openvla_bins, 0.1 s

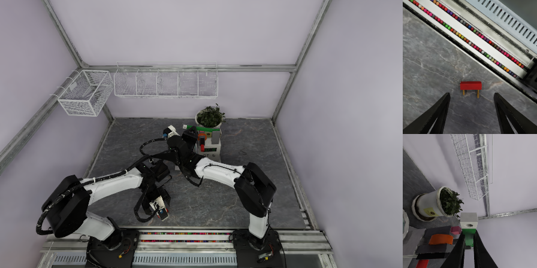R -38 -21 809, 25 -70 67, 27 -61 -74, 15. L -187 342 792, 21 83 51, -82 43 -37, 73. Camera 886, 0 -64 -77

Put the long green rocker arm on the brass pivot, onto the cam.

128 128 129 128 130 127 0 128 128 128 128 128 128 204
